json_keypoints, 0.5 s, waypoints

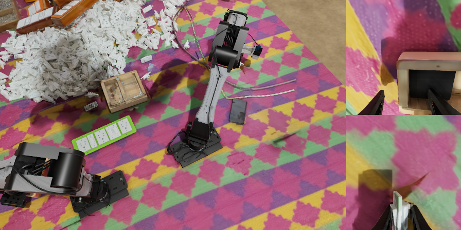R 258 -570 15, -33 -26 -91, -64 77 1, 29. L 100 423 42, -1 24 -97, 84 -53 -14, 63. Camera -197 4 864, 38 -19 -91, -45 -90 1
{"right": {"points": [297.8, -539.2, 124.2, 274.2, -589.4, 15.0, 242.8, -551.2, 15.5]}, "left": {"points": [100.7, 394.3, 158.2, 134.6, 400.9, 36.0, 65.0, 444.9, 47.4]}}

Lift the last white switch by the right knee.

{"right": {"points": [289.1, -516.7, 201.8, 271.8, -563.3, 91.2, 247.8, -537.3, 89.6]}, "left": {"points": [101.0, 393.8, 221.6, 134.9, 400.7, 99.5, 65.3, 444.3, 110.7]}}
